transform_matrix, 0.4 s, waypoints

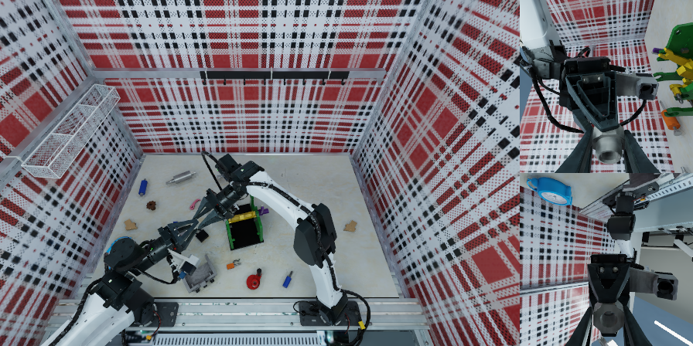R 205 110 262, -55 75 -36, -78 -62 -11, 27. L 193 124 258, 62 -78 4, 11 3 -99, 28. Camera -124 -71 879, 65 0 -76, 0 -100 0
right matrix: 0.308 -0.778 -0.548 0.205 -0.220 -0.618 0.754 0.110 -0.926 -0.112 -0.362 0.262; gripper: 0.027
left matrix: -0.773 0.110 0.624 0.193 -0.625 0.035 -0.780 0.124 -0.108 -0.993 0.042 0.258; gripper: 0.028

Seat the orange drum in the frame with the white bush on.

right matrix: 0.305 -0.777 -0.550 0.205 -0.218 -0.619 0.754 0.110 -0.927 -0.110 -0.359 0.261; gripper: 0.000
left matrix: -0.773 0.110 0.625 0.193 -0.625 0.035 -0.780 0.124 -0.108 -0.993 0.042 0.257; gripper: 0.042
